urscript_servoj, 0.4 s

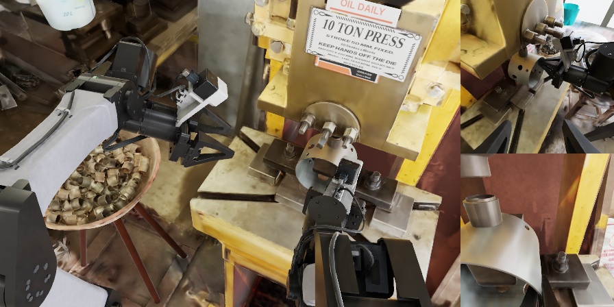R joints 22 101 29 67 24 1, 422 -91 144, 99 -5 -10, -5 -100 2, 4. L joints 13 76 66 -46 61 52, 321 116 260, 45 -79 -42, -86 -50 3, 57. Camera -87 -100 757, 59 30 -76, 45 -89 0
servoj([0.3882, 1.7636, 0.5077, 1.1655, 0.4271, 0.0109]) # right
rq_move(245) # right
servoj([0.2267, 1.3346, 1.1482, -0.8068, 1.0707, 0.9148]) # left
rq_move(97) # left

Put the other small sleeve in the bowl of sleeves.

servoj([0.3891, 1.7629, 0.5146, 1.1872, 0.4280, 0.0068]) # right
rq_move(255) # right
servoj([0.2197, 1.3485, 1.1824, -0.8300, 1.1145, 0.9332]) # left
rq_move(96) # left
